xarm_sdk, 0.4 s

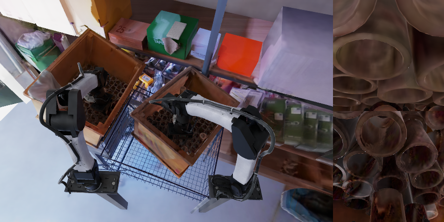R 167 -44 925, -28 11 -95, 11 -98 -14, 56. L 339 313 886, -2 0 -100, 95 -32 -2, 27. Camera -179 0 1715, 54 1 -84, 4 -100 1
right.set_servo_cartesian([166.7, -44.2, 925.3, -171.5, 15.6, 8.5])
right.set_gripper_position(516)
left.set_servo_cartesian([339.5, 312.6, 885.6, -178.8, 0.3, 71.6])
left.set_gripper_position(254)

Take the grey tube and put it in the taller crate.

right.set_servo_cartesian([168.4, -43.0, 927.2, -171.1, 15.0, 8.1])
right.set_gripper_position(506)
left.set_servo_cartesian([337.9, 312.3, 883.0, -178.6, 0.6, 71.9])
left.set_gripper_position(0)
